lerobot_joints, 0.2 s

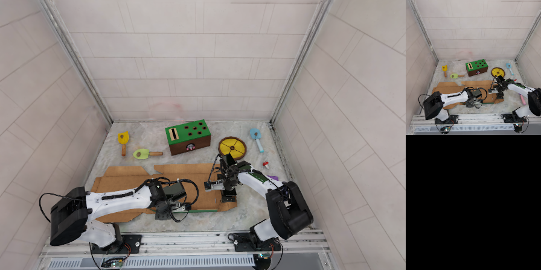R joints 24 85 48 -47 -16 -71, 213 -166 42, -2 28 -96, -100 -9 -1, 93. L joints -62 86 51 -54 -4 27, 124 97 49, 8 1 -100, 100 1 8, 2. Camera -122 -58 893, 64 -2 -77, -2 -100 1
{"right_j1.pos": 23.7, "right_j2.pos": 85.2, "right_j3.pos": 47.5, "right_j4.pos": -46.6, "right_j5.pos": -15.8, "right_j6.pos": -70.9, "right_grip.pos": 100, "left_j1.pos": -61.6, "left_j2.pos": 85.6, "left_j3.pos": 50.8, "left_j4.pos": -53.7, "left_j5.pos": -4.2, "left_j6.pos": 26.8, "left_grip.pos": 3}

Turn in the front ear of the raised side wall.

{"right_j1.pos": 22.8, "right_j2.pos": 93.7, "right_j3.pos": 58.1, "right_j4.pos": -48.3, "right_j5.pos": -17.2, "right_j6.pos": -73.2, "right_grip.pos": 100, "left_j1.pos": -61.0, "left_j2.pos": 86.8, "left_j3.pos": 49.8, "left_j4.pos": -52.1, "left_j5.pos": -2.9, "left_j6.pos": 28.3, "left_grip.pos": 0}
